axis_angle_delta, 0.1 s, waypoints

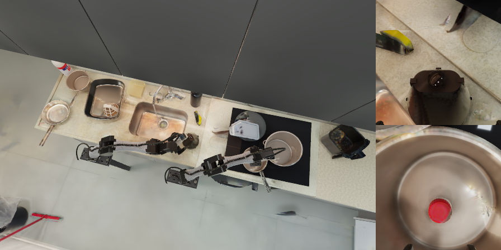R 227 -735 99, 10 -25 -96, -96 -28 -3, 43. L 226 -263 142, 58 -57 -58, -71 -71 -1, 90. Camera -70 -366 1477, 29 7 -95, 24 -97 0

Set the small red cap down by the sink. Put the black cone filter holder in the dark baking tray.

right position: -0.1 0.0 0.1; rotation: -0.17 -0.63 -0.76 0.5; gripper: 4.2
left position: -0.2 -0.3 0.4; rotation: -0.85 -0.31 0.43 0.8; gripper: 9.1
